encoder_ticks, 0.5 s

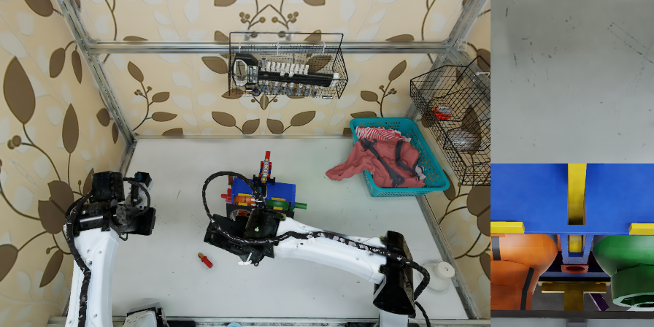R joints 72 111 104 -73 47 75, 246 32 211, 74 -11 -67, -14 -99 0, 8. L joints 13 61 65 -69 10 19, 241 332 213, 46 -7 -89, -14 -99 0, 27. Camera -120 54 893, 63 2 -78, 1 -100 -2
2862,3312,3229,1219,2587,2904,8,2199,2740,2788,1263,2164,2261,27

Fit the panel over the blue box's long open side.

2811,3318,3244,1255,2563,2841,0,2199,2740,2788,1263,2164,2261,28
